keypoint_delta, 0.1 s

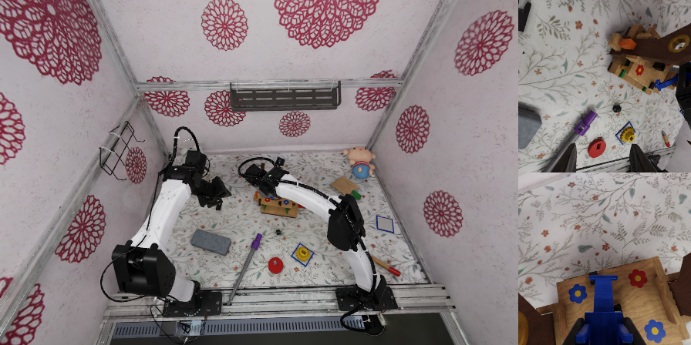R 62 730 541, 24 73 64, 91 5 -40, 27. L -137 668 440, 45 85 27, 79 -52 31, 41. Camera 891, -1 77 64, 100 1 0

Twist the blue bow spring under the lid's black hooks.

R503520504541499487491494507 L500500500
